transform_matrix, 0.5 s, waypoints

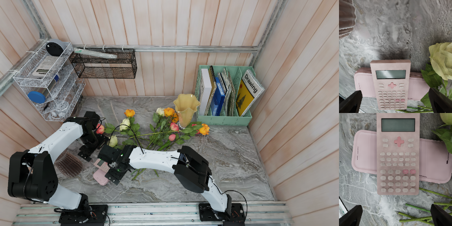R 173 165 89, 19 34 -92, 87 -49 1, 92. L 255 286 99, 0 0 -100, 87 -49 0, 91. Camera -136 -61 882, 64 -2 -77, -1 -100 1
right matrix: 0.446 0.874 0.194 0.173 0.806 -0.486 0.338 0.165 0.390 0.005 -0.921 0.089; gripper: 0.092
left matrix: 0.489 0.872 -0.003 0.255 0.872 -0.489 0.005 0.286 0.003 -0.004 -1.000 0.099; gripper: 0.091

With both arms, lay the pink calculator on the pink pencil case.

right matrix: 0.447 0.871 0.202 0.173 0.793 -0.491 0.362 0.166 0.414 -0.002 -0.910 0.102
left matrix: 0.499 0.867 0.001 0.254 0.867 -0.499 0.000 0.286 0.000 0.001 -1.000 0.099; gripper: 0.092
